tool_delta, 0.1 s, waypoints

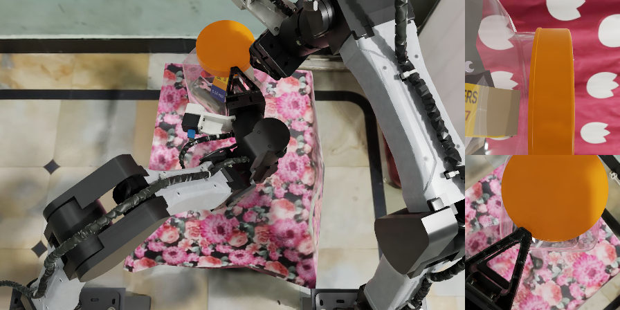R 50 569 362, -37 88 31, 65 0 76, 58. L -2 688 379, -23 7 97, 0 -100 8, 35. Camera 919, -1 95 32, 100 1 0

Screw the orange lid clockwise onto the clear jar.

R501500499500501500501 L500499500500500501501
